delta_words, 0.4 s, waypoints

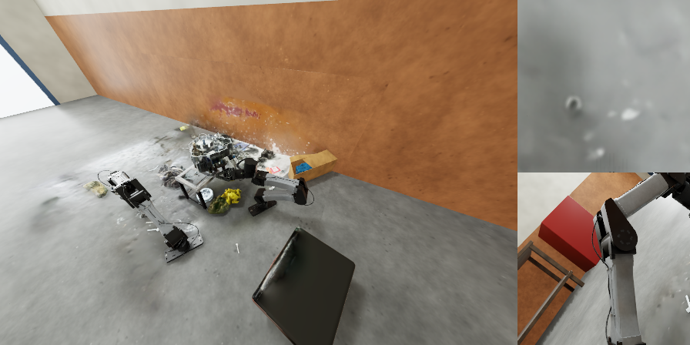R -221 589 587, -97 -12 -23, -24 77 59, 40. L -847 859 624, -21 97 7, 8 -5 100, 8. Camera 903, 0 69 72, 100 0 0

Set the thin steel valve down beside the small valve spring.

R up 1 tipaway 0 open 1 L left 1 down 22 near 12 tipnear 4 tipright 1 close 8
